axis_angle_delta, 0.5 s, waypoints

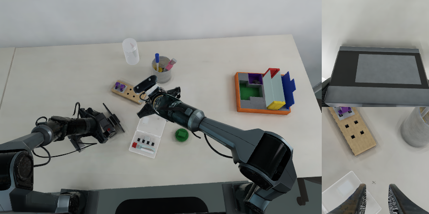R 338 5 149, 50 17 -85, 50 -85 12, 26. L 287 212 47, 30 -44 -85, 82 58 -1, 92. Camera 10 -5 860, 39 -1 -92, -5 -100 -1

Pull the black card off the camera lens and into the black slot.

right position: -2.9 6.4 -0.3; rotation: 0.48 0.61 0.63 3.7; gripper: 2.6
left position: -0.2 0.1 -0.4; rotation: 0.76 0.65 0.08 1.0; gripper: 5.2
